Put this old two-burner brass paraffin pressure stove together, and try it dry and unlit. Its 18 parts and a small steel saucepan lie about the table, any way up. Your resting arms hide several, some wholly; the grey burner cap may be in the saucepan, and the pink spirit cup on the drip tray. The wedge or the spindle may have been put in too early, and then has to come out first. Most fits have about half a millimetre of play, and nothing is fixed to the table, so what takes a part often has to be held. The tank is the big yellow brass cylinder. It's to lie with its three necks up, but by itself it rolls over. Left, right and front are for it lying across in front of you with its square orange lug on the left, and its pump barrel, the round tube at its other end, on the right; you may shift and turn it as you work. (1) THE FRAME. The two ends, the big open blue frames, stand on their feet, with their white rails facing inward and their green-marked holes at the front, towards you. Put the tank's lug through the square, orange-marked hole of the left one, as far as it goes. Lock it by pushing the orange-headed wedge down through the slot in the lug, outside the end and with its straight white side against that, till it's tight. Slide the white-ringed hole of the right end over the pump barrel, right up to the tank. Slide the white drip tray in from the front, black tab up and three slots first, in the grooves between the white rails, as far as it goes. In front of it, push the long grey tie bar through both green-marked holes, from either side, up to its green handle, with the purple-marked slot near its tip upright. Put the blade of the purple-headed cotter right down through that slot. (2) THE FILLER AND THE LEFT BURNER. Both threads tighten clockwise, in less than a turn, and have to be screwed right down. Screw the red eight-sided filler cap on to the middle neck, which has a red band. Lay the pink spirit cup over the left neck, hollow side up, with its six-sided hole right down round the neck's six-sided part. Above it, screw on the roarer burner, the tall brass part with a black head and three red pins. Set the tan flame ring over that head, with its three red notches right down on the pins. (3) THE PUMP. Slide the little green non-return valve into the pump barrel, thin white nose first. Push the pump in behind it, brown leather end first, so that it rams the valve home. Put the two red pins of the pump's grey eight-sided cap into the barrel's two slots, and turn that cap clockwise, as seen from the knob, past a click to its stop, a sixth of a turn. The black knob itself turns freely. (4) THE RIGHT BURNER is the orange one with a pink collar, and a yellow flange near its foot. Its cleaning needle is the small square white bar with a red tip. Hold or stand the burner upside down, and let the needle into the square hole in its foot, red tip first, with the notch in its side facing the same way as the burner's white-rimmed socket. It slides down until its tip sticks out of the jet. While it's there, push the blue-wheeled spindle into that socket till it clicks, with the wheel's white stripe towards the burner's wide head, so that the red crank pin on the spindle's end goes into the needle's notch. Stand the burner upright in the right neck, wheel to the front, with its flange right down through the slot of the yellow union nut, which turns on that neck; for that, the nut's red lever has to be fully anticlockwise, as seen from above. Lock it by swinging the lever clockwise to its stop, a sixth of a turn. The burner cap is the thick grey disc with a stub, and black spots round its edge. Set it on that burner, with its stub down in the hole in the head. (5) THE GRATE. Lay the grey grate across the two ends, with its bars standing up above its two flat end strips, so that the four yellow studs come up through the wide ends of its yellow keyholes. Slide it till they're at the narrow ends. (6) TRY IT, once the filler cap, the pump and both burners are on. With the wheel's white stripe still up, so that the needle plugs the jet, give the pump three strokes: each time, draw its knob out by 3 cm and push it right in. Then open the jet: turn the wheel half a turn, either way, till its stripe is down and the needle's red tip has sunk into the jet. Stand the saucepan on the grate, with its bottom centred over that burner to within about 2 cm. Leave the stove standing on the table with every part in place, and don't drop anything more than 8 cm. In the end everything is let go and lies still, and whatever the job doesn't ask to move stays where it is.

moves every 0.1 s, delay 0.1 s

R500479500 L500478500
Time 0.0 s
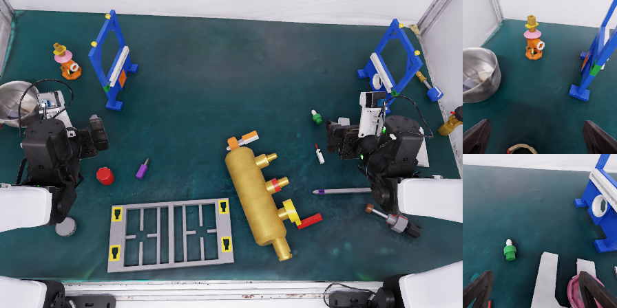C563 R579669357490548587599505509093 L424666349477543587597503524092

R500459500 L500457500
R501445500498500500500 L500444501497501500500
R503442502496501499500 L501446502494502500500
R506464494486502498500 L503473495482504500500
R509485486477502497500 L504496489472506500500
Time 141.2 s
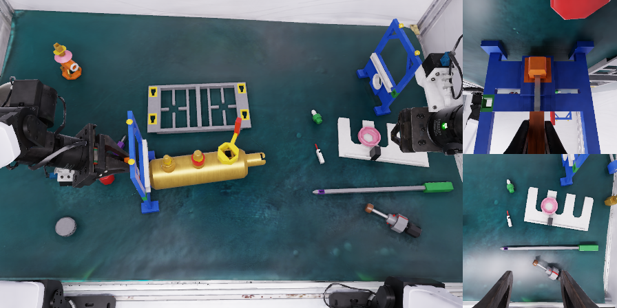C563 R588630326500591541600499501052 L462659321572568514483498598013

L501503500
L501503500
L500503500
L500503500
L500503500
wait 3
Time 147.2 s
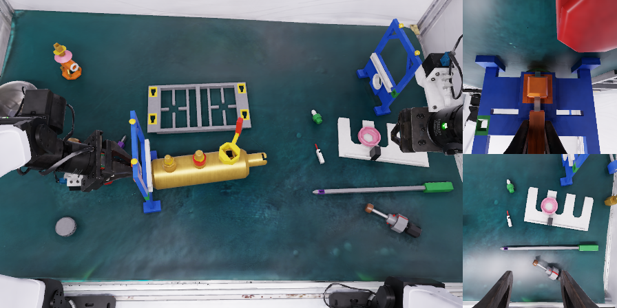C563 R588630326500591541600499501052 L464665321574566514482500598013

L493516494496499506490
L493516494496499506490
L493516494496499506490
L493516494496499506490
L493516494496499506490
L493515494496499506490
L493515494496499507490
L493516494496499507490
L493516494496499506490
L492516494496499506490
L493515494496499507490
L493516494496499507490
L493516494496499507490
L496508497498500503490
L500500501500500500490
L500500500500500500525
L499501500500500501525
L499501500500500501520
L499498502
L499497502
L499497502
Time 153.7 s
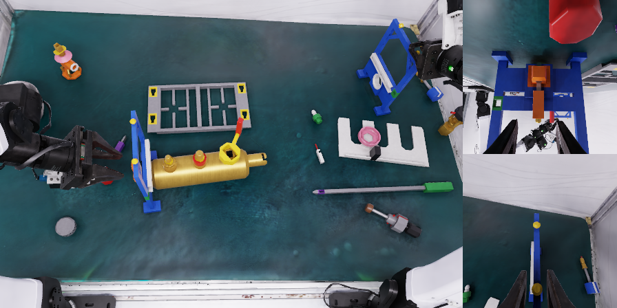C563 R607635383484552584598500518023 L457659320574566513483500599037

R500501505503497500500
R499501504503498500500
R499502503502498500500
R499502503
R499502502
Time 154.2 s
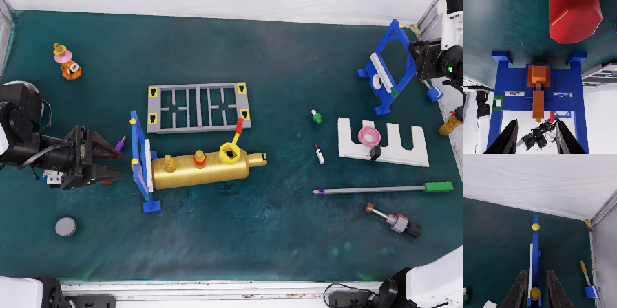C563 R607635384483550585598500520023 L457659320574566513483500599037

R500502501
R500501501
hold
hold
hold
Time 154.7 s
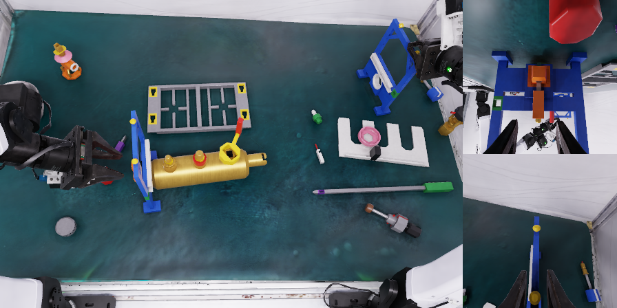C563 R607635385482550585598500521023 L457659320574566513483500599037

R498504506
R497508512
R497509514
R497505515
R496497515
R496491516504500499500
R498490515504501499500
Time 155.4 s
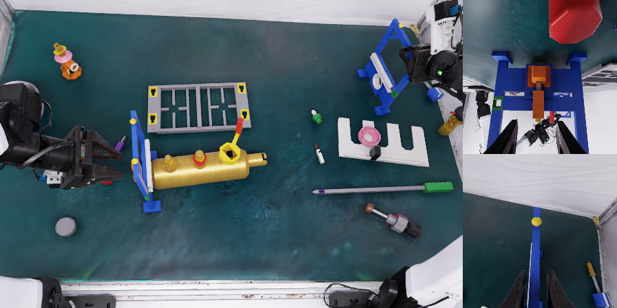C563 R607642388481552583598501522023 L457659320574566513483500599037

R498491514503501499500
R497492514
R497491512
R498492511
R499492509
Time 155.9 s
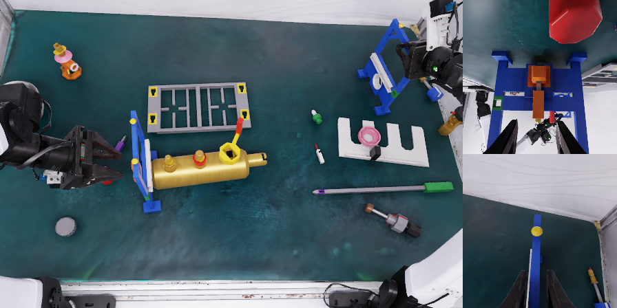C563 R606643391480551584597500523023 L457659320574566513483500599037

R499491509
R498491508
R498491507
R498491506
R498491506
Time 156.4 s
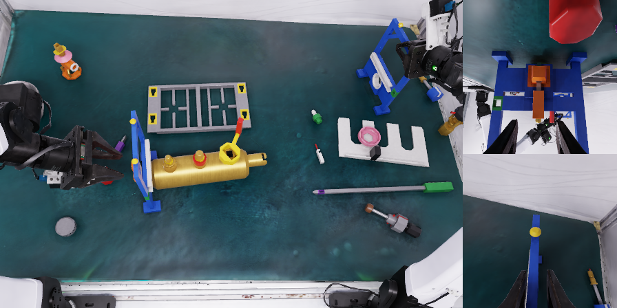C563 R606643392481551584597500522023 L457659320574566513483500599037

R498492505501501500492
R500495503501501500492
R501499501500501500495
R501503499
R501503499
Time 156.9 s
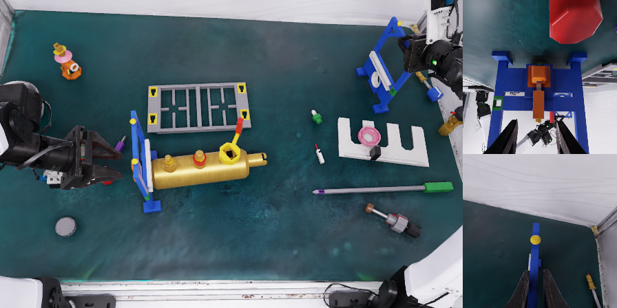C563 R606640393482549585598499521016 L457659320574566513483500599037

R501502499
R501503499499500500492
R501503499499500500492
R500502499
R500503499
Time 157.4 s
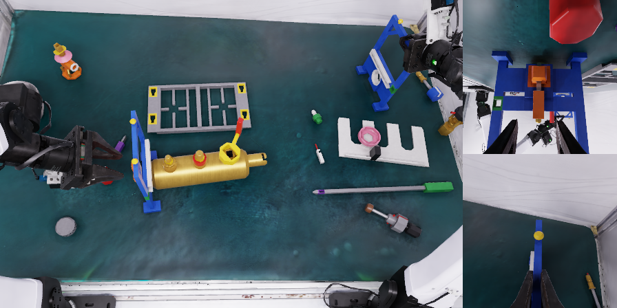C563 R606640393482549585598499521009 L457659320574566513483500599037

R500503499
R500503499
R500503499499500500491
R500503499499500500491
R500503499499500500492
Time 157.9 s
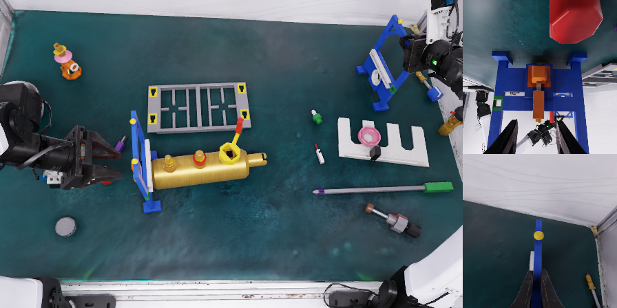C563 R606640393482549585598499521009 L457659320574566513483500599037

R500502499
R500502499
R500502499
R500502499
R500502499
R500502499
R500502499
R500502499
R500502499
R500502499
R500502499
R500502499
R500502499
R500502499
R500502499
R497490497 L501478508501502501505
R494477494 L502457515503503503505
R484471486 L505446520505506505500
R474466478500500500492 L508449517505509507500
R466460472 L511460510503511509500
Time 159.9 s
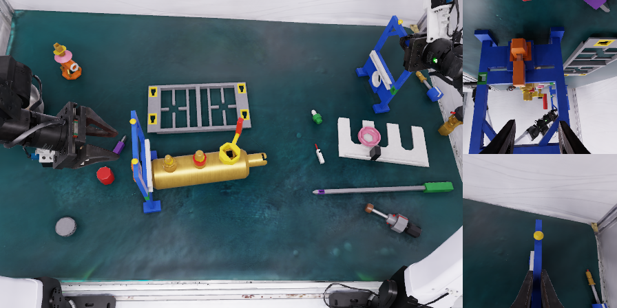C563 R605639392483553583598500520009 L457646327573567517485492599042

R463457469503500500492 L512470507502511510500
R465454470506500500492 L512476507502512511500
R469452471508501500492 L512479507503512511500
R479456481510501500492 L508487505502509509500
R480458481511502500492 L509491504502509510500
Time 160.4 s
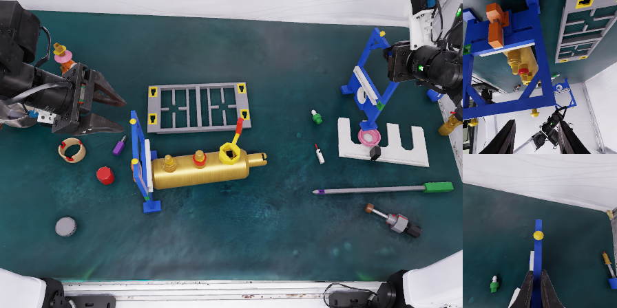C563 R591635379482560578598502521009 L462632333568572512500483599042

R478461478511502500492 L511492505503510510500
R473462471510502500492 L515489509505512511500
R478459480512501500492 L510492507505510509500
R481460480513501500492 L510496505504510510500
R481466478512502500492 L512498505504511510500
